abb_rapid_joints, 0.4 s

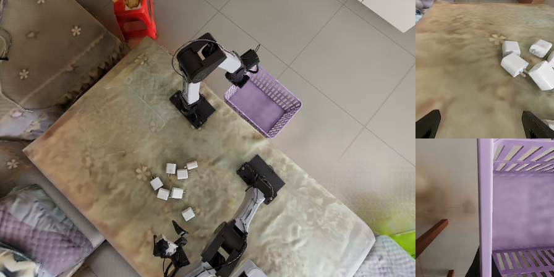R joints 170 98 39 -19 -1 -15, -286 -182 -35, -23 2 -97, -9 99 4, 3. L joints 3 139 104 -73 63 107, 416 104 57, -9 -90 -44, -100 8 3, 92. Camera 128 47 987, -10 -11 -99, -74 67 0
T_ROB_R: MoveAbsJ [169.9,97.5,39.4,-18.6,-0.9,-15.4], vmax, fine, tool0;
T_ROB_R: g_MoveTo 3.3;
T_ROB_L: MoveAbsJ [3.3,138.5,103.8,-72.7,62.7,107.4], vmax, fine, tool0;
T_ROB_L: g_MoveTo 92.2;

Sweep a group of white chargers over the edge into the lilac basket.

T_ROB_R: MoveAbsJ [169.8,101.1,39.3,-15.3,2.2,-15.8], vmax, fine, tool0;
T_ROB_R: g_MoveTo 0.0;
T_ROB_L: MoveAbsJ [2.8,139.2,105.0,-72.7,64.8,107.8], vmax, fine, tool0;
